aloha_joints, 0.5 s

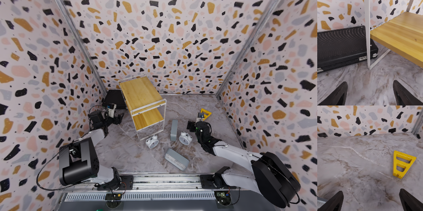R joints 27 75 26 21 30 14, 352 -218 124, 91 -10 -40, -10 -100 2, 82. L joints 20 89 41 19 36 18, 415 347 136, 86 -33 -38, -34 -94 2, 72. Camera -57 66 791, 64 -2 -77, -1 -100 2
[0.342, 1.554, 0.710, 0.335, 0.631, 0.308, 0.77, 0.477, 1.311, 0.462, 0.375, 0.518, 0.251, 0.88]

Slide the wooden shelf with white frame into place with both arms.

[0.428, 1.916, 1.372, -0.170, 1.241, 0.664, 0.69, 0.953, 1.350, 0.673, 0.229, 0.805, 0.390, 0.77]
